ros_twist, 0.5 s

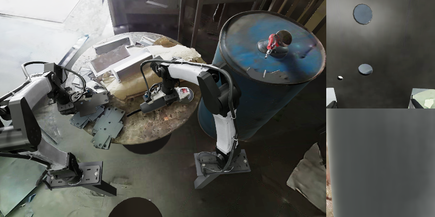R 319 -93 47, 1 8 -100, 94 35 4, 51. L 306 344 77, 16 2 -99, -95 -25 -16, 65. Camera -178 -44 848, 49 -3 -87, -8 -100 -1

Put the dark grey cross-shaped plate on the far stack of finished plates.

right_twist: {linear: {x: 0.000, y: 0.000, z: -0.001}, angular: {x: 0.00, y: 0.00, z: 0.00}}
right_gripper: {position: 0.011}
left_twist: {linear: {x: 0.000, y: 0.000, z: 0.000}, angular: {x: 0.00, y: 0.00, z: -0.01}}
left_gripper: {position: 0.024}
